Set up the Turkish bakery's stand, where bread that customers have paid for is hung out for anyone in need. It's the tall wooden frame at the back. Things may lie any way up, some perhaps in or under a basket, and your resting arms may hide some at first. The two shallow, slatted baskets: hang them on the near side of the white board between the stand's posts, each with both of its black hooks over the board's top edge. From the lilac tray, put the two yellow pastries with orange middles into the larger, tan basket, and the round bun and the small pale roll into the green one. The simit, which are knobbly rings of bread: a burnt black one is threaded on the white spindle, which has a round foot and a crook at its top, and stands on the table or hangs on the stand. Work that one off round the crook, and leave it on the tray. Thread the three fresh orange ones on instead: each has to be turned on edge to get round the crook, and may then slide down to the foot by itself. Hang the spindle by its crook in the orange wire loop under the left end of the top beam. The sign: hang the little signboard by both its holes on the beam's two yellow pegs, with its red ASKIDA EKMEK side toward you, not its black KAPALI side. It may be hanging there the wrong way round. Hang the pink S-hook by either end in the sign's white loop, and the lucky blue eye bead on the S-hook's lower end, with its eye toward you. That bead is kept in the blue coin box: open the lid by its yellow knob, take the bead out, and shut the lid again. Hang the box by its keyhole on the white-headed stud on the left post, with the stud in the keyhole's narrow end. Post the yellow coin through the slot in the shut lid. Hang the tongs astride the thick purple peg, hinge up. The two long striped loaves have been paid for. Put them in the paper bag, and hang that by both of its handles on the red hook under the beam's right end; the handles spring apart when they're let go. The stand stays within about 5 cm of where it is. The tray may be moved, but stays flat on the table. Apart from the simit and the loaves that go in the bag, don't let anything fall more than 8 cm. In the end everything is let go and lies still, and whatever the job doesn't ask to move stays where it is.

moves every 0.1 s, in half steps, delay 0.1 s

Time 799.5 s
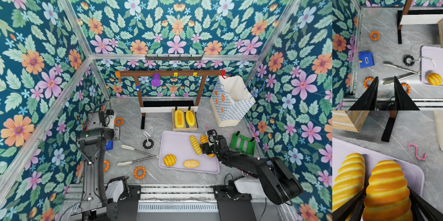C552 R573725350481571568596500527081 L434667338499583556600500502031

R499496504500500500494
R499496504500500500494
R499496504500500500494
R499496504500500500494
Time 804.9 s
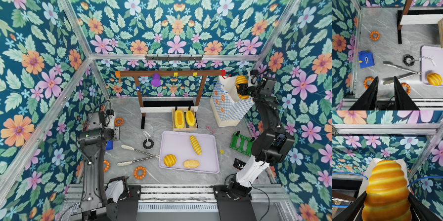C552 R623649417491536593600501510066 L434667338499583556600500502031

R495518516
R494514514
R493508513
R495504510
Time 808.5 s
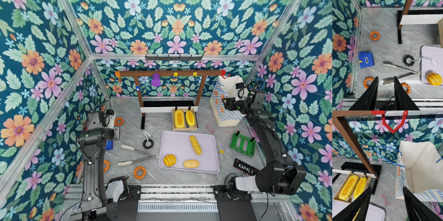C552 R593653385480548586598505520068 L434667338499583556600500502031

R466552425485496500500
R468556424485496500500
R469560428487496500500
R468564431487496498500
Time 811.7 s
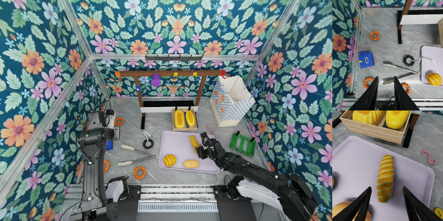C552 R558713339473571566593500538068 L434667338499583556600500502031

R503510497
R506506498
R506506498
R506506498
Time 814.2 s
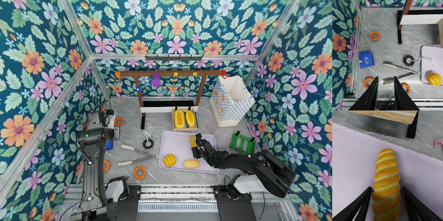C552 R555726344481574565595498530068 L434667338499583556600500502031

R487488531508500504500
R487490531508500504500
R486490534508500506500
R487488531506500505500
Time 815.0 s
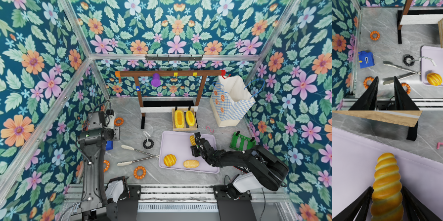C552 R554728347481573566596499529065 L434667338499583556600500502031

R493486517505498503494
R492488515503498503494
R492490509503498503494
R495496504501498502494
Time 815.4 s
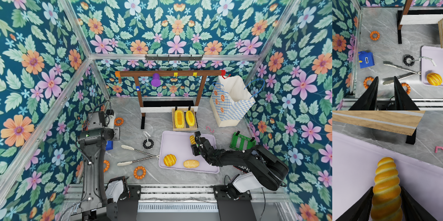C552 R553726349481571567596499529057 L434667338499583556600500502031

R497500499500498500494
R499500498500500500494
R499500498500500500494
R499500498500500500494
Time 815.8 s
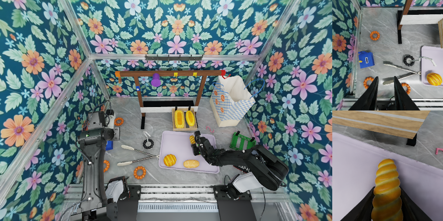C552 R553726349480571568596499529048 L434667338499583556600500502031

R500500500500500500494
R500500500500500500494
R499500498500500500494
R500500500500500500494
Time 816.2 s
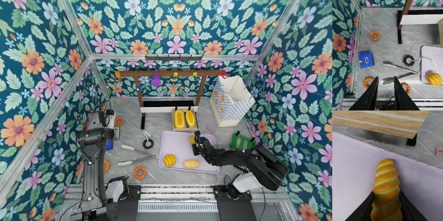C552 R553726349480571568596499530040 L434667338499583556600500502031

R500500500500500500494
R502500499500500500494
R500500500500500500495
R500500500500500500495
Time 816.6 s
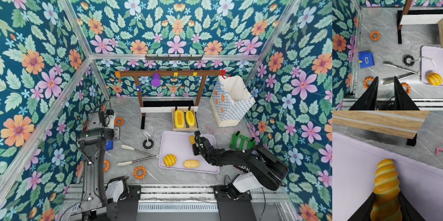C552 R553726349480571568596499530037 L434667338499583556600500502031

R500500500500500500507
hold
hold
hold
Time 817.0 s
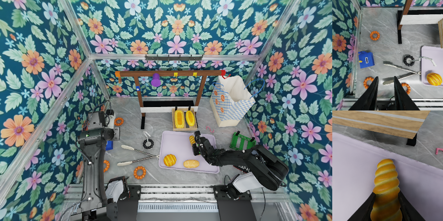C552 R553726349480571567596499530037 L434667338499583556600500502031

R500480500
R499460498
R499450498
R501448497
R511470488492500496500
R519486479487500493500
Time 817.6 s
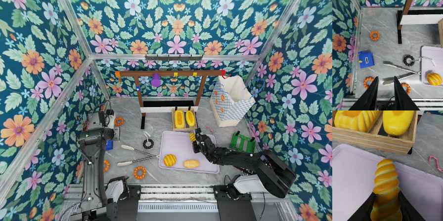C552 R552718351478569570596500529037 L434667338499583556600500502031

R521488474486498494500
R519484473486496496500
R519480475489494499500
R519476473490492501500
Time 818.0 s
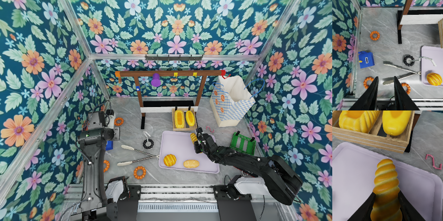C552 R554715348478572566595501531037 L434667338499583556600500502031

R524478463489490504500
R529478451485486505500
R547452450491484511500
R563432449496484514500
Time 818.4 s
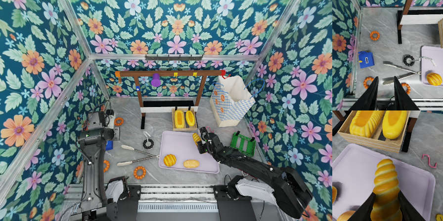C552 R557709345473571564594506534037 L434667338499583556600500502031

R565430459502488512500
R551442463502488508500
R539452471501486504500
R538448475505488503500
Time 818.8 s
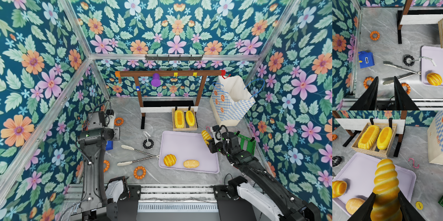C552 R569696342467564569593511534037 L434667338499583556600500502031

R545426484506488506500
R549402489507486510500
R543392516509488508500
R525396534508488506500
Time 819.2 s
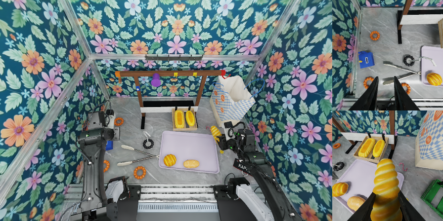C552 R580681343468558575594511531037 L434667338499583556600500502031

R514416557505490503500
R518422570505496503500
R530420581509504501500
R536414587513506500500
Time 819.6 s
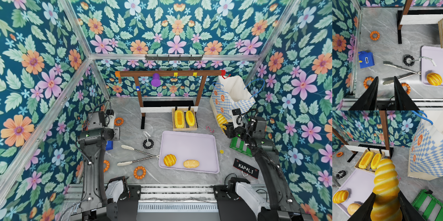C552 R585667355467555577594511532037 L434667338499583556600500502031

R544410593516508499500
R548410600518510498500
R547424590518508498500
R542436579516508497500
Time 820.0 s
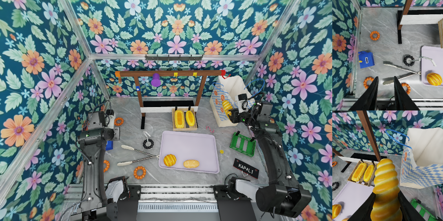C552 R593655371473551582596509527037 L434667338499583556600500502031

R541444571516508497500
R528456548512504498500
R530460543512506498500
R533460544512506498500
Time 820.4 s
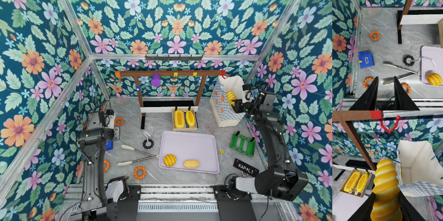C552 R599649381476547585597507523037 L434667338499583556600500502031

R538454553514508498500
R541454558515508495500
R545458557515508495500
R548456558515510495500
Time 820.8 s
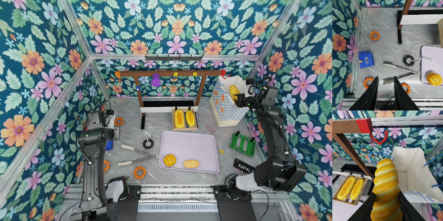C552 R604645389479544587598505521037 L434667338499583556600500502031

R550456558517510495500
R550456558517510495500
R555464560515510495500
R563470566515512495500
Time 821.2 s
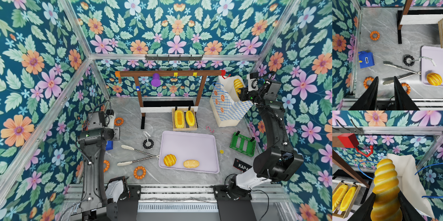C552 R611641399484539591599502517037 L434667338499583556600500502031

R563478566513512496500
R550508560510510497500
R536528549508508500500
R525534540506506500500
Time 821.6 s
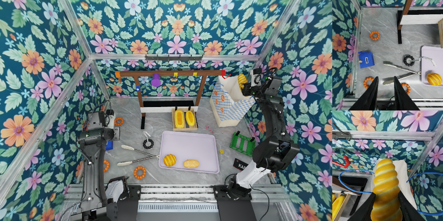C552 R620641409489536592599500512037 L434667338499583556600500502031

R517538533504504501500
R510540526
R506540519
R503530516
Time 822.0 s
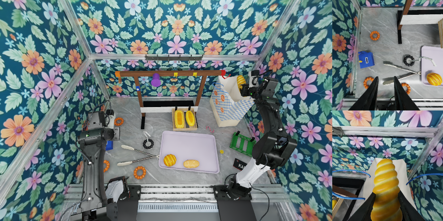C552 R622647413490536593599499511037 L434667338499583556600500502031

R502524514
R502520514
R504524511
R502526512
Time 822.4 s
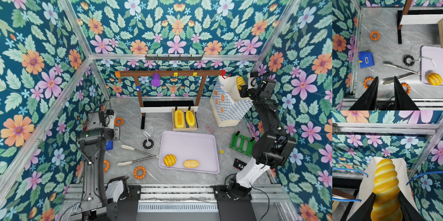C552 R622650414491535593599499510037 L434667338499583556600500502031

R502528512
R500528513
R499524509
R498518507
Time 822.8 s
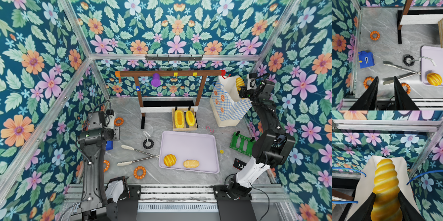C552 R623653415491535593599499510037 L434667338499583556600500502031

R497514505
R495510506
R495512506
R497512505
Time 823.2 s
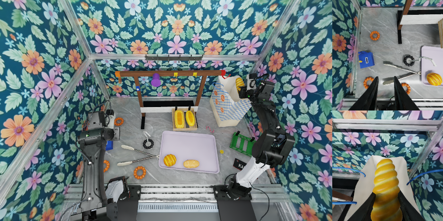C552 R623653415491534594600499510037 L434667338499583556600500502031

R495512504
R495508504
R496504501
hold
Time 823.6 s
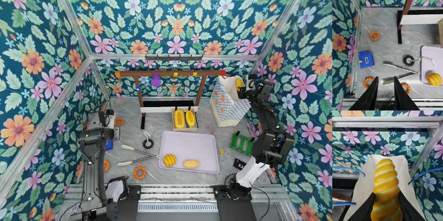C552 R622655416491535593600500509037 L434667338499583556600500502031

hold
hold
R502500499500500500525
R502500499500500500525
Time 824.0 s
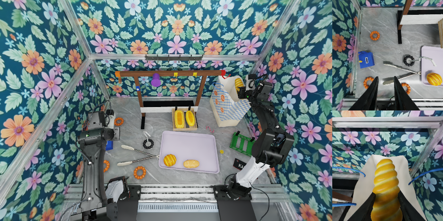C552 R622655416491534593600500509042 L434667338499583556600500502031

R502500499500500500515
hold
hold
hold
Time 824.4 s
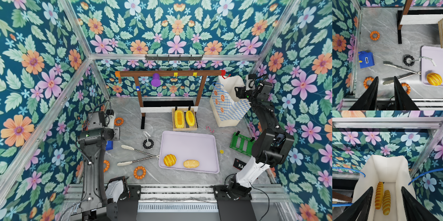C552 R622655416491534594600500509061 L434667338499583556600500502031

R504466486
R508432472
R513412450497502499500
R517398428497504499500
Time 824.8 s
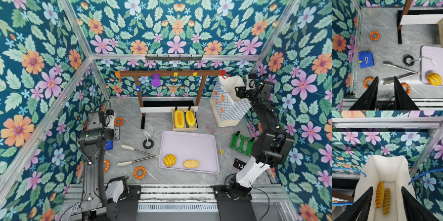C552 R622652416491535593600500509061 L434667338499583556600500502031

R523440407494510500500
R524472398491512499500
R521502401491512499500
R524530409487512500500
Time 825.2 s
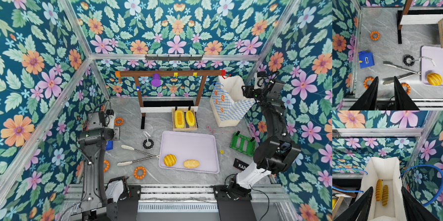C552 R627645405496536593600501504061 L434667338499583556600500502031

R525542412487514498500
R524538415487514498500
R519530414491514497475
R519524414492514496475
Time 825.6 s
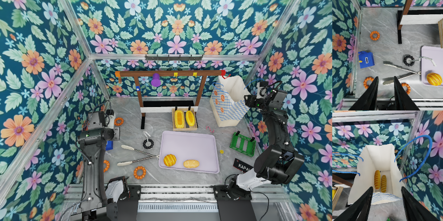C552 R630654392502544590600503497056 L434667338499583556600500502031

R518528417492514496486
R517532419492514494500
R513538422492514494500
R512540425492512496500
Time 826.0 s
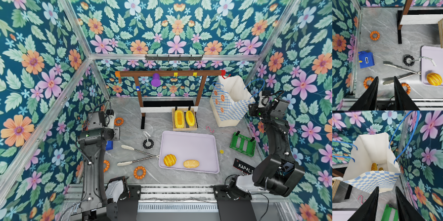C552 R632661380508549587599503489037 L434667338499583556600500502031

R515540428494514495500
R518540431494514495500
R519540435494514495500
R523542440494514495500
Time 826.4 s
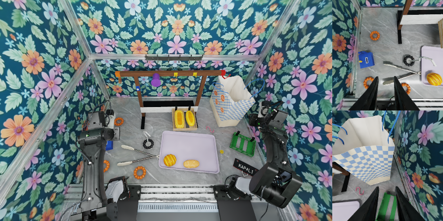C552 R634671369513554583598503482037 L434667338499583556600500502031

R524546442494514495500
R524548444494512495500
R527548447496514493500
R532546448498514492500
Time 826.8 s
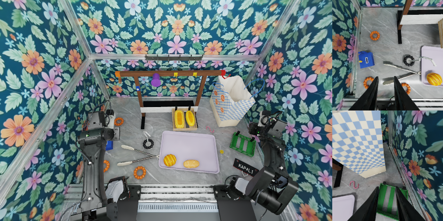C552 R637682359519559578596504474037 L434667338499583556600500502031

R530538455500512492500
R532536456500512492500
R532538456499512490500
R531536459497512490500
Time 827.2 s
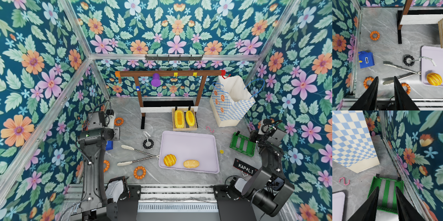C552 R641692351525562574594503466037 L434667338499583556600500502031

R530542455495512491500
R532542454496512493500
R532546454496512493500
R525544459494510495500
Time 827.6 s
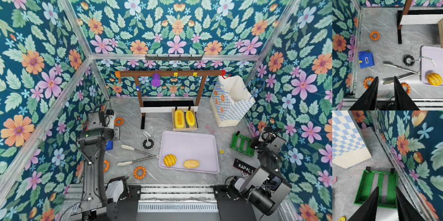C552 R645702344531565570591501459037 L434667338499583556600500502031

R516536465494506495500
R512534471493504498500
R507522481494502500500
R505520484494502500500
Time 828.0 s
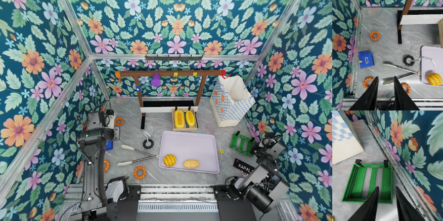C552 R647709338534567566589500454037 L434667338499583556600500502031

R505518484
R504522480494502500500
R502522480494502502500
R503518484494502502500
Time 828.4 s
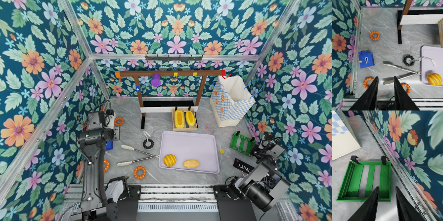C552 R647712336534568564588500453037 L434667338499583556600500502031

R503516484494502502500
R503518484494502502500
R502516485
R500514487
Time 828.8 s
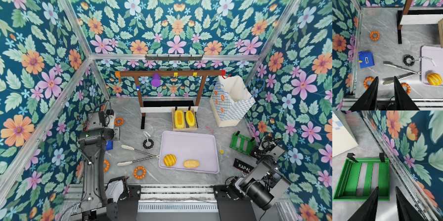C552 R648714335534570563588501452037 L434667338499583556600500502031

R501508491
R502504493
R502504493
R500504494
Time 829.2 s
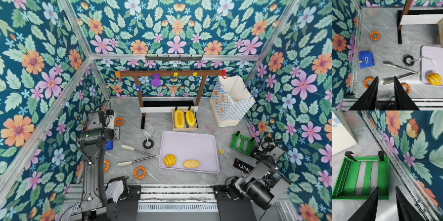C552 R648715334534570563587501451037 L434667338499583556600500502031

R500504494
R498504494
R498504494
R497504497
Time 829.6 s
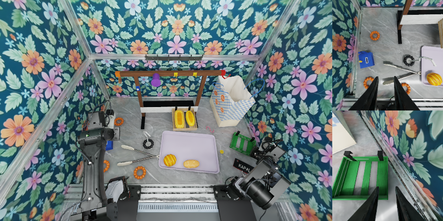C552 R648715334535570562588500452037 L434667338499583556600500502031

R497502497
R496502499
R497502499
R496502499
R497502499
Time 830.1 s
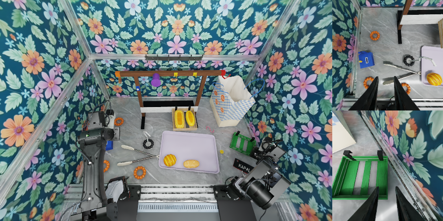C552 R648715334535570562588499452037 L434667338499583556600500502031

hold
hold
hold
hold
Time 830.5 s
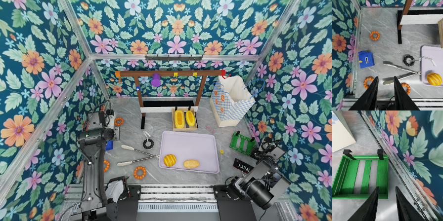C552 R648715333534571562588500452037 L434667338499583556600500502031

hold
R503506510
R506516519
R510522524
R515518527
R517508526505500494500
R519504526506500492500
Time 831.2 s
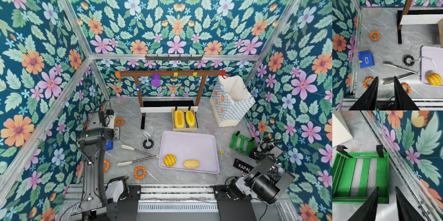C552 R648720335532573560588501452037 L434667338499583556600500502031

R519504526506500492500
R517504528506500492500
R517502526505500494500
R516500524506502494500
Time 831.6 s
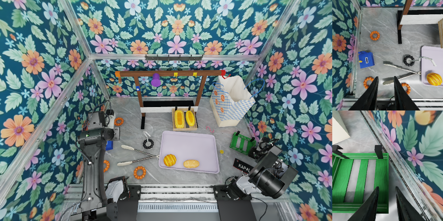C552 R649723337532573560588501453037 L434667338499583556600500502031

R519498526506502494500
R519496528506502494500
R519496528506502494500
R519494528506502492500
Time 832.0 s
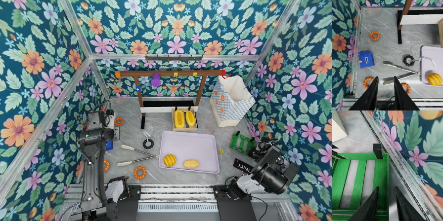C552 R650725338532573560588501453037 L434667338499583556600500502031

R519496528506502494500
R517498526505502494500
R517500526505502494500
R516502524
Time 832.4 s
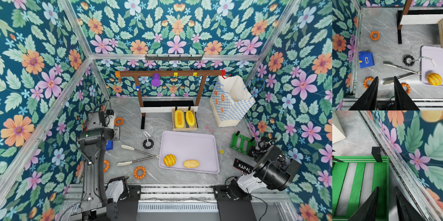C552 R651726340533572561588501452037 L434667338499583556600500502031

R514500519503502497495
R511498515501502497495
R508496512501502497490
R507496510501502497490
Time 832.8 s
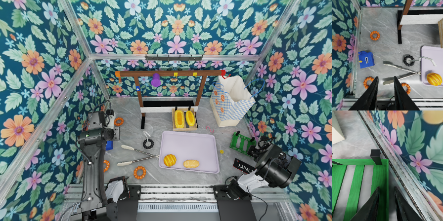C552 R652727342533572562588500452031 L434667338499583556600500502031

R507496510501502497490
R507496510501500497490
R507496510501500497490
R507494508501500497491
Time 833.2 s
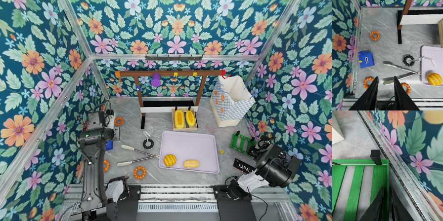C552 R652727342533572561588500452016 L434667338499583556600500502031

R506494505501500497493
R504494505501500497495
R503494503501500497495
R503494503
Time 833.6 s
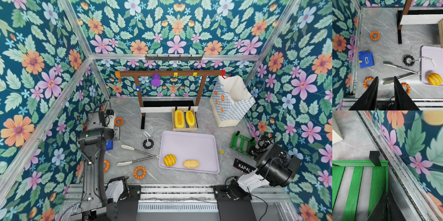C552 R653727342534572561588500452004 L434667338499583556600500502031

R503496503
R503494503
R503496503502500499505
R501496502
R501496502
hold
R499458503
R499420503
R471396509502496499500
R439398513499494503500
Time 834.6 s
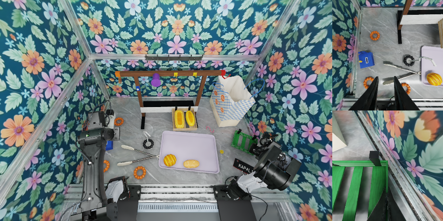C552 R654719344536569563588498452004 L434667338499583556600500502031

R407448510488492510500
R401486504484494516500
R408504500481498514500
R416500499485500511500
